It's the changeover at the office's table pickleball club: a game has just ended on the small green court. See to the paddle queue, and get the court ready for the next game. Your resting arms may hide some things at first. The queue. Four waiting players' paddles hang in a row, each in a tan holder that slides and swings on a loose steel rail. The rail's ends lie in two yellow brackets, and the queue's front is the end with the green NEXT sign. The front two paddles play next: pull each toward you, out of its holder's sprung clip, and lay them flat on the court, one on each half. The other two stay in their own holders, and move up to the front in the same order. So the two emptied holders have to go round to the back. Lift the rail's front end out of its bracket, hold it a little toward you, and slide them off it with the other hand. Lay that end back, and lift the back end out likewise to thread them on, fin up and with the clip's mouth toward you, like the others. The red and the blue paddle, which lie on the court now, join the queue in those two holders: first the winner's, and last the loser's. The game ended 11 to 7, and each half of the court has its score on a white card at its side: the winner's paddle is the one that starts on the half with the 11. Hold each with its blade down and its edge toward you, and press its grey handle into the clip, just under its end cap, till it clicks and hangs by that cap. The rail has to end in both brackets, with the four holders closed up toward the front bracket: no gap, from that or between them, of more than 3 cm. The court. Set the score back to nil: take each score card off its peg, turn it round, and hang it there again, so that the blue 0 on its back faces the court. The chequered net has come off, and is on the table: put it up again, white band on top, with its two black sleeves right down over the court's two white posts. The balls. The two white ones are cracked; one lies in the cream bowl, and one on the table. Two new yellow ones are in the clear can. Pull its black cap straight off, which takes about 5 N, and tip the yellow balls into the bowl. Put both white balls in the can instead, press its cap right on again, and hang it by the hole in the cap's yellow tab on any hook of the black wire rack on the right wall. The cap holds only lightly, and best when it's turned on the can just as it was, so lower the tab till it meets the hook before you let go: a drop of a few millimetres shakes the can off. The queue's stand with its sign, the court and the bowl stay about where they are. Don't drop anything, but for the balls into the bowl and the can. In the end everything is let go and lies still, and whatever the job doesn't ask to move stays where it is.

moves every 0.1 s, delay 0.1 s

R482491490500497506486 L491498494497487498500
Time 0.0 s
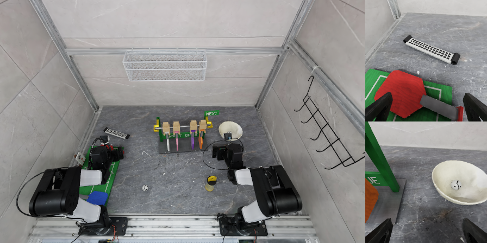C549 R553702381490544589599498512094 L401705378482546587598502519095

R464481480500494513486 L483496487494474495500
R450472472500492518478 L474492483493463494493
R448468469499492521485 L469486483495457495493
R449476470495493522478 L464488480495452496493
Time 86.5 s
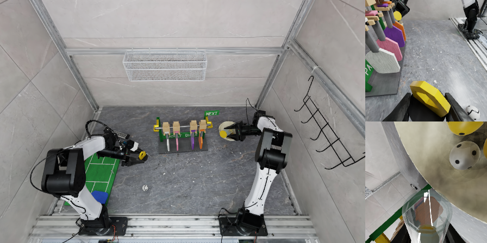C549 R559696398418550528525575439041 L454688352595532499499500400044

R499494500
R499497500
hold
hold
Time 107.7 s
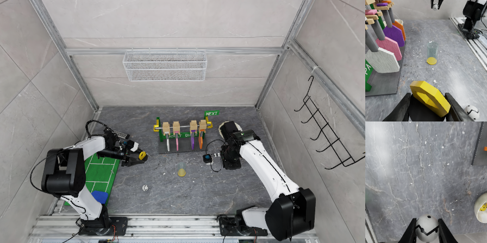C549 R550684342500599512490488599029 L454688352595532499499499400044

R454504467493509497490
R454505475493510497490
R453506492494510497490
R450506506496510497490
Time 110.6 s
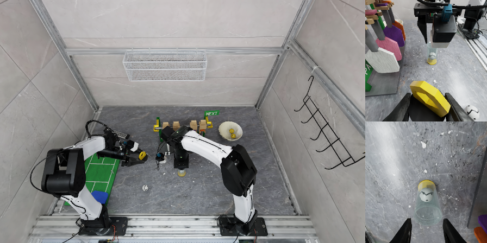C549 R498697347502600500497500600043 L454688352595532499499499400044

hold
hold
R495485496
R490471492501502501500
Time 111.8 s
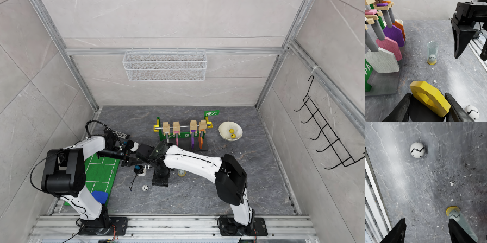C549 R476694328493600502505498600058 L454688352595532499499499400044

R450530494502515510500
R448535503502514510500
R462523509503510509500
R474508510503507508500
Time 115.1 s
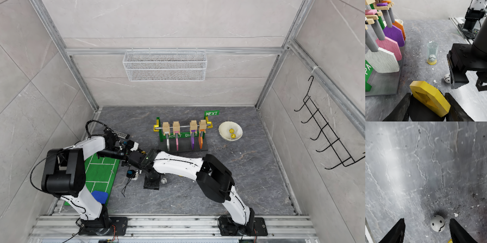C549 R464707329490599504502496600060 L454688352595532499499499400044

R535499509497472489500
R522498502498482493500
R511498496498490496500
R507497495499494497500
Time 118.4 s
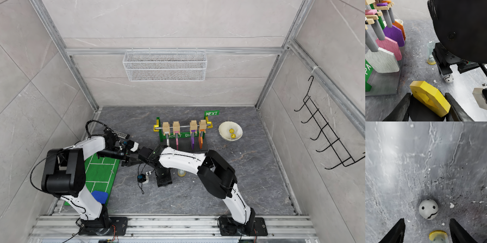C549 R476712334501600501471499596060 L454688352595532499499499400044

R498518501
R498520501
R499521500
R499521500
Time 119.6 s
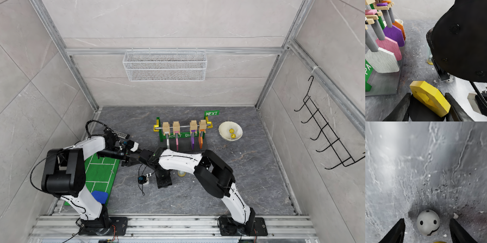C549 R476718334502600501471500596060 L454688352595532499499499400044

hold
R498499500
hold
hold
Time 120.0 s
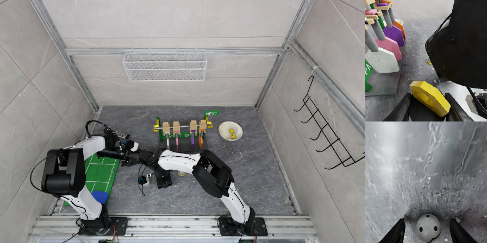C549 R476719334502600501471500596060 L454688352595532499499499400044

R500499500500500500460
R500499500500500500460
R500499500500500500478
R500499500500500500493
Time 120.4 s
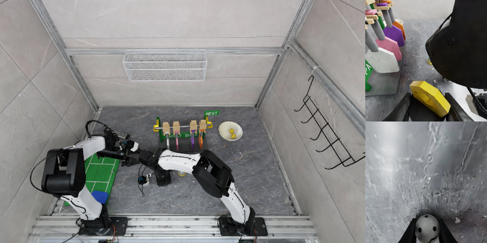C549 R476719334502600501471500596029 L454688352595532499499499400044

R500499500500500500493
R500499500500500500493
R500484500
R500470500
R506455495
R513446490
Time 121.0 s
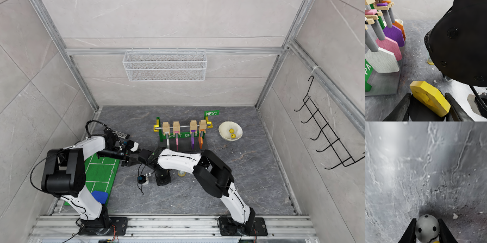C549 R475716335503600501471500596029 L454688352595532499499499400044

R527440483
R535436479
R540445493
R545459505
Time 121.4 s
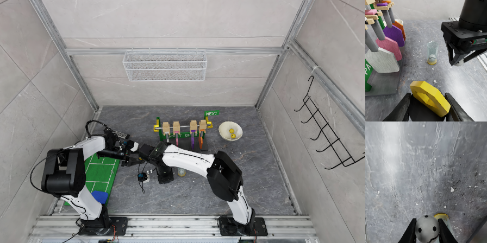C549 R481699331501600501471499596029 L454688352595532499499499400044

R545478528498500497490
R546489546498499497490
R537498544499498498490
R524503535500495500490
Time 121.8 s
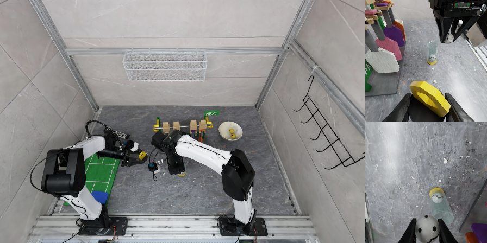C549 R494692340502600501475500597029 L454688352595532499499499400044

R511514518500494500490
R503522509500494500490
R502520504500496500490
R502514503500497500490
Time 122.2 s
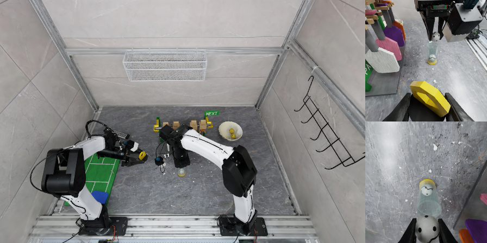C549 R498695346502600501473500596029 L454688352595532499499499400044

R501506503
R501503503
R503503502
R503503501
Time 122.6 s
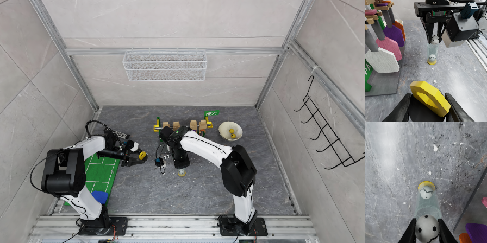C549 R497697347501600501472499596029 L454688352595532499499499400044

R503503501
R503502501
R502501501
hold
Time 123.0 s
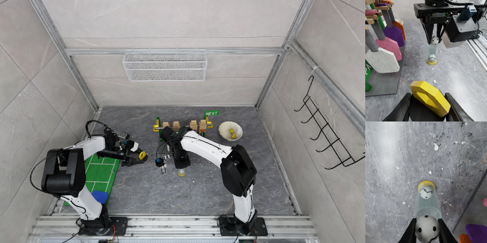C549 R498697347502600501471500596029 L454688352595532499499499400044

hold
hold
R500500499499500500516
R500500499499500500516
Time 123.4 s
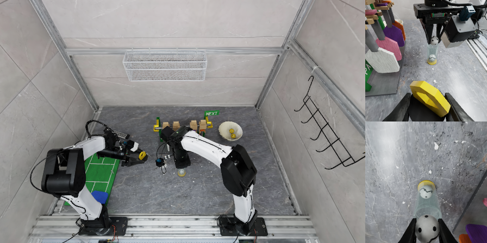C549 R498697347502600501471500596029 L454688352595532499499499400044

R500500500500500500512
hold
hold
hold
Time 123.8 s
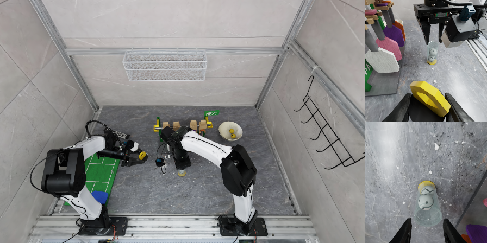C549 R498697347501600501470500596043 L454688352595532499499499400044

R504487499501502504505
R508475498502504510505
R516480496504509523515 L513501492500494500490
R521486494507513535513 L527502483500488500490
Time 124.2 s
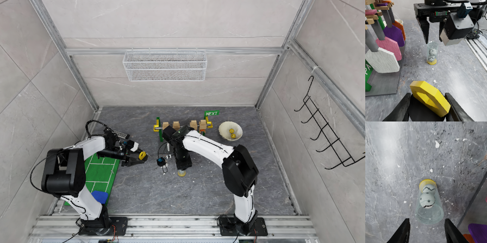C549 R499697347501600499472501596047 L454688352595532499499499400044

R520496495509515544507 L538501477501484500490
R510499502510515549500 L540496489504480500490
R501500508510514553500 L539494503505475499490
R499497511510513555500 L540493505505472498490
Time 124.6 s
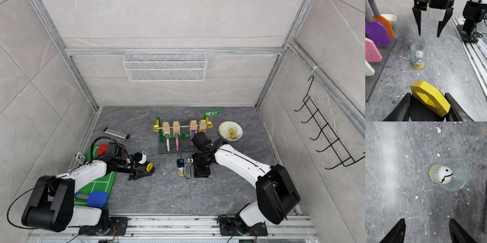C549 R514700340471596503490494599059 L464691338594534504507494400044

R500492511509511556500 L527487514506476497490
R501487510509509557500 L513480527508480495490
R503483510509506558500 L502479533509484495490
R506482507509503558500 L500483524508489496490
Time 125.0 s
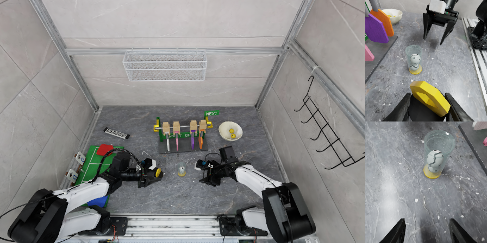C549 R523709338429569516519497598059 L474694334591537518523493403044

R500476507511499543500 L500487517508493497490
R494470507513495527500 L500488514508495497490
R489464510517493515500 L500489511508497498490
R492473508512494510500 L500491507506498498490
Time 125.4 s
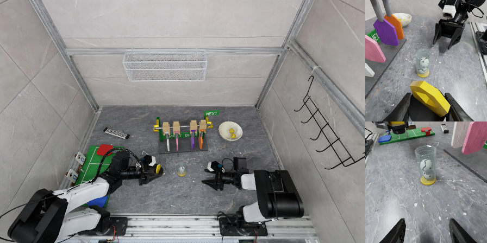C549 R525710339411539523526504596059 L474692338590535525529494404044

R494481505508496507500 L500494505505499499490
R495485503505497505500 L500495503503500499490
R497489503504498503500 L500497501
R498493502502499502500
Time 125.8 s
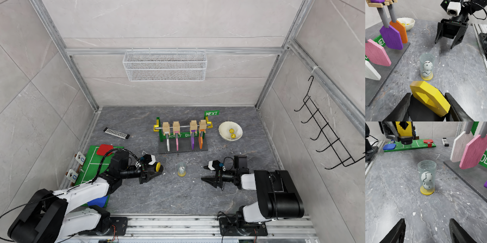C549 R524705340408531522523499597059 L474690339590533528530498405044

R499496502
R499499501
hold
hold
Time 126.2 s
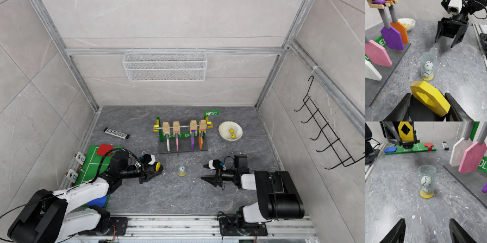C549 R524704340407529522522498597059 L474690339590533528530498405044

hold
hold
L521497505
L541494511
L557491518
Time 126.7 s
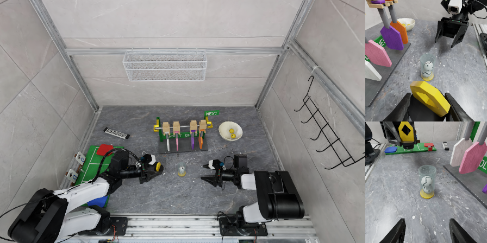C549 R523704340407529522522498597059 L476691339590533527529498404044

L560485527502497498490
L554484529503494497490
L549487527502493497490
L532490520502494498490
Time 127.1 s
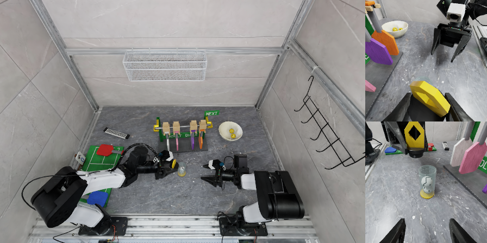C549 R523704340407529522522498598059 L494689343591534523525498403044

L517492515501494498490
L507500511501495498490
L507507508501496498490
L508514507501497499490
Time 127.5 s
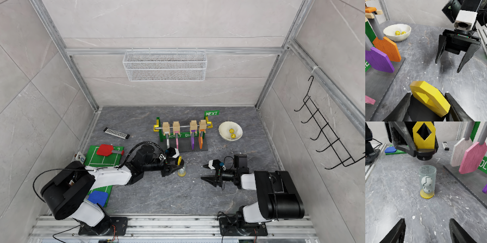C549 R523704340407529522522498598059 L499689346591533526529498404044

L507517505
L506512502
L504507500
L503502500
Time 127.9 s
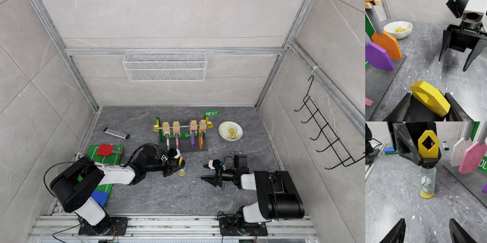C549 R523704340407530522522498597059 L500693348590533527530498404044

L503503499
L503504499
L502505499
L502505499
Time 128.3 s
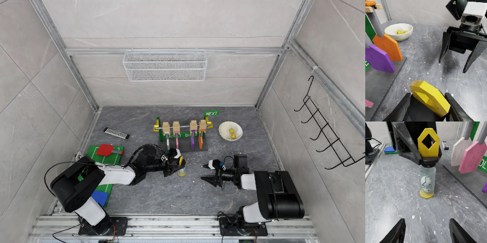C549 R524704341407530522522498597059 L500692348590532528530499405044

L501504500
hold
hold
hold
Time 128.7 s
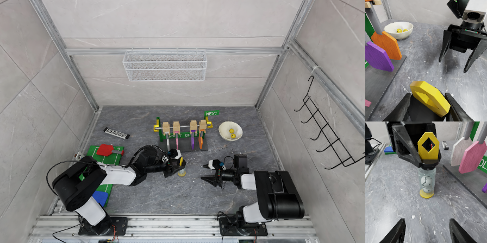C549 R524704341407530522522498597059 L501694348590533529531499405044

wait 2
L499501497
L499501495
L499501495
L500499497
L500496500
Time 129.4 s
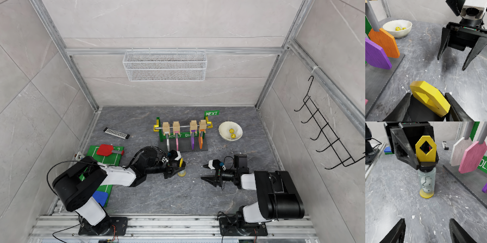C549 R524704341407530522522498597059 L501695347590534528531498405044

L500496501
L500496500
L500496500
L500496500
L499496500
L500497500
L500497500
L500497500
L500497500
L500497500
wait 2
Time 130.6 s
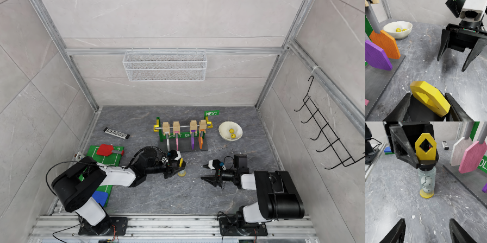C549 R524704341407530522522498597059 L501694347590533529531499405044

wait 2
L499501500
L498502501
L498501501
hold
L499503501
L500505501
L499508500
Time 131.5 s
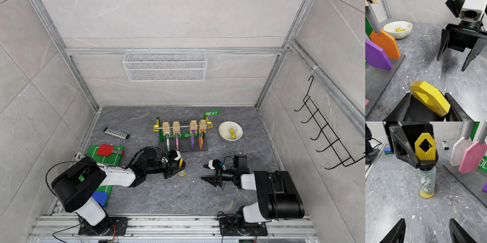C549 R524704340407530522522498597059 L500694347590533529531499405044

L499512500499501501490
L496519499496500503490
L495525497494500505490
L493528495493500506490
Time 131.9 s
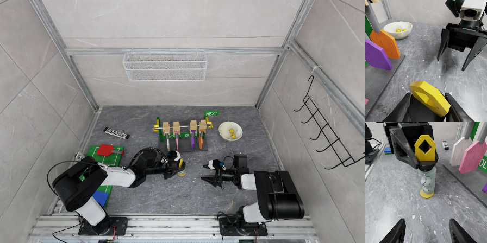C549 R524704340407530522522498597059 L500695346590532529531499405044

L492532493492500507490
L490536492491500508490
L489542490489500510490
L487548488487500513490
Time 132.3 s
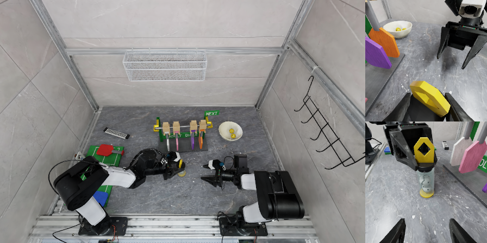C549 R524704340407530522522498597059 L500696346590532529531499405044

L485554486485500515490
L482560484483499516490
L480566483481499518490
L479566482481499518490
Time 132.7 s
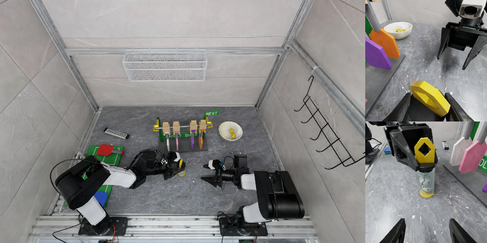C549 R524704340407530522522498597059 L500697346590532529531499405044

L481559484482499517490
L481557484482499517490
L481558484482499517490
L486543489487500513490
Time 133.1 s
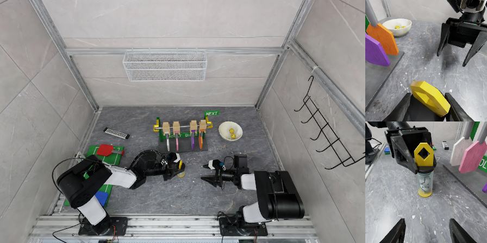C549 R524704340407530522522498597059 L500698346590532529531499405044

L492528493491500508490
L498514498496501504490
L503499503500501500490
L502500503
L502501503
L502496503
L502491503
L502486503
L502482504
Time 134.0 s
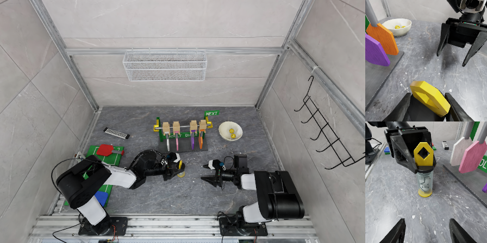C549 R524704340407530522522498597059 L500697346590533529531498405044

L503483505
L504485506
L505489506
L505490506
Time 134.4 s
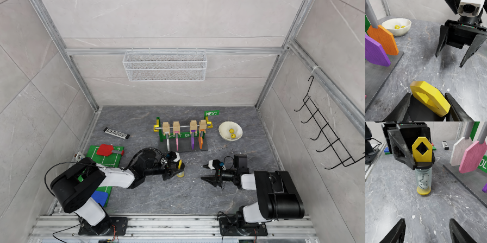C549 R524704340407530522522498597059 L499696345590534528531497405044

L505488506
L504489505502501498490
L502493502
L501497500
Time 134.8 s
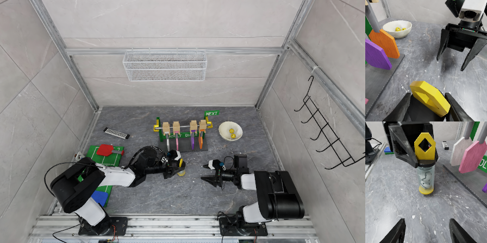C549 R524704340407530522522498597059 L500694346590533528531498405044

hold
hold
L500498501
L500498502
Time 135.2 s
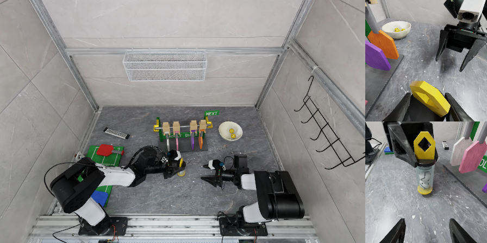C549 R524704340407530522522498597059 L501693346590533527530498405044

L500499501
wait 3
L500505500
L500510500
L500514500
L499518500
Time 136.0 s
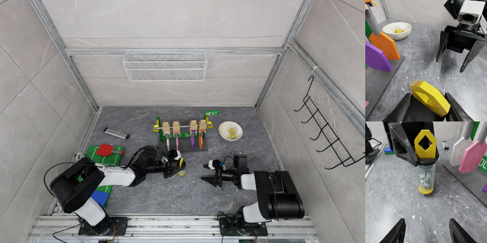C549 R524704340407530522522498597059 L501693347591532528530498405044

L499520499
L498519498
R492497503500498499500 L497516497
R485494505500495498500 L497515497
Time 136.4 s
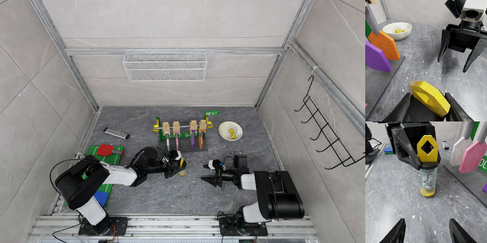C549 R523704340407530522522498598059 L501695347591531528530499405044

R479492509500494497508 L496515496
R479490515501495496508 L496515496
R479491516499496496509 L496516496498500502524
R479493515498496495505 L496516495498500502524
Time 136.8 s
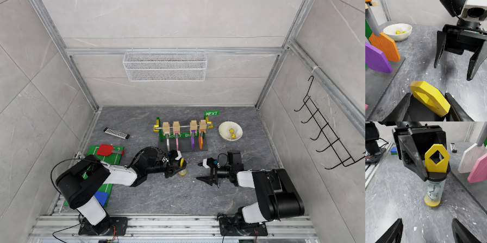C549 R516701341406531513513496599067 L502695347591531528530500405045

R479493515497496495507 L496514496498500502522
R479494514498496495505 L496513497497499502500
R487497511498498496500 L497510498497499502500
R495500508498501497500 L498507499
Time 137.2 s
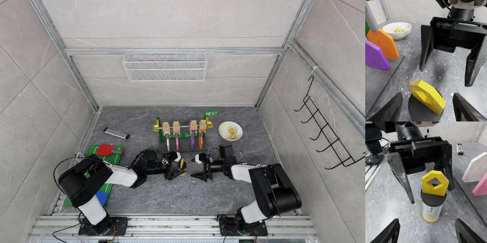C549 R509699344407535506505496600075 L501697347591531528529500404067

R500501506498502498500 L486502496
R500500506 L473499492
R500499506 L463494489
R500498506 L463485487
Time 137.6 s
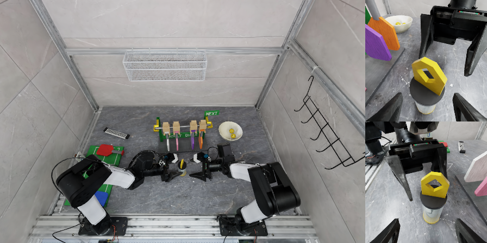C549 R508699344407537505505498600075 L495699346590533529532497405067

R500498506 L465486486501503500500
R500498505 L464492483500504501500
R500499503 L476499485498504502500
L489503486497504502500
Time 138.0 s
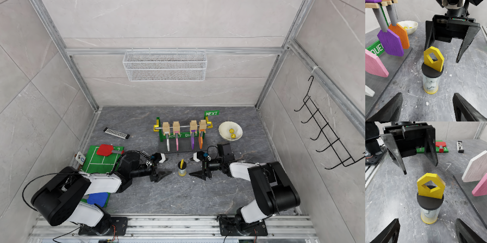C549 R508699345407537506506498600075 L483693344590530532533500406067

L499505489497504502500
L500505491497503502500
L500504493498502502500
L500503493498502502500
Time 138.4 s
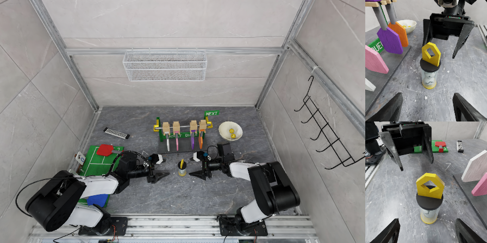C549 R508699346407537506506498600075 L481694342590531530532500405067

L500502495
L500500497
hold
hold
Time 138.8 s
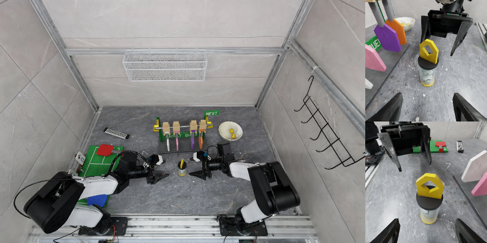C549 R508699346407537506506498600075 L481695341590532529531499405067

hold
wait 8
R497500500
R494501501
R494501502500499501500
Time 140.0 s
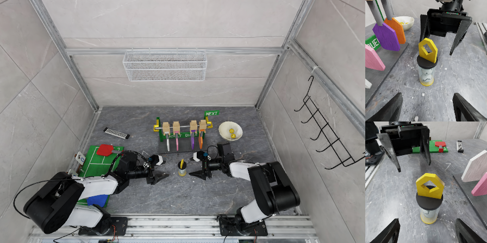C549 R508699346407537506506498600075 L481695341590533528531498405067

R492501503
R491499504
R491498503502499501500
R491498504
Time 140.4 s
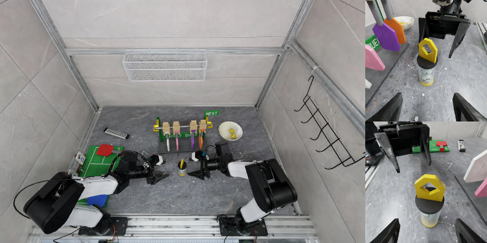C549 R506700346407537505505500600075 L481695341590533528531498405067

R491499505502499500500
R492499504
R491499504
R491499503
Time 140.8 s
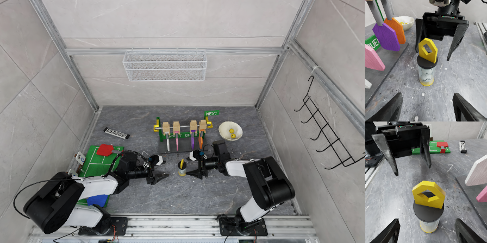C549 R504700347407537504504500600075 L481695341590533528531498405067

R492500503
R491499503
R491499503
R491498503
